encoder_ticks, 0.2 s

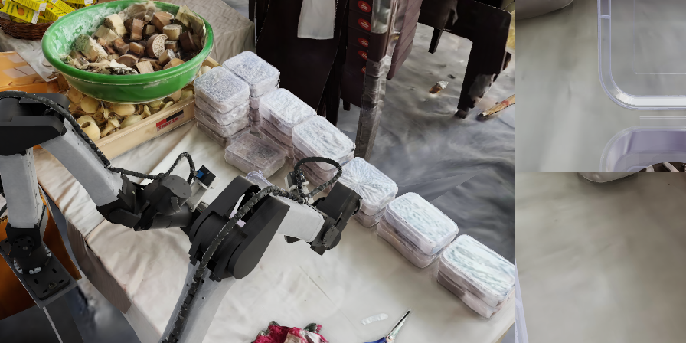R joints 4 126 80 -9 -48 -48, 482 -72 42, 32 77 -55, 92 -38 0, 0. L joints -38 99 32 30 -29 -20, 356 61 40, 84 -3 -54, -5 -100 -2, 4. Camera -118 -596 917, 50 53 -68, 73 -68 0
2094,3482,2953,1941,1499,1504,0,1620,3178,2411,2385,1715,1822,4

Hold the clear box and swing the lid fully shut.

2094,3482,2953,1941,1499,1504,0,1616,3177,2410,2384,1713,1819,0
